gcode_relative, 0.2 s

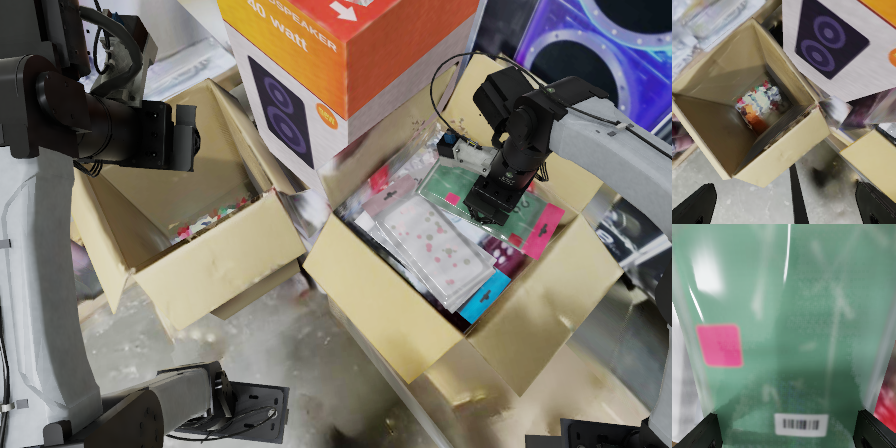R 360 -91 492, -1 5 -100, 88 -48 -3, 81. L 280 359 737, 48 0 -88, 0 -100 0, 92. Camera -3 101 1200, 39 7 -92, 11 -99 -3

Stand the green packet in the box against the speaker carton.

T1 G91 G1 X-1.6 Y9.3 Z-0.1 A0.1 B-0.1 C8.0 S67.8
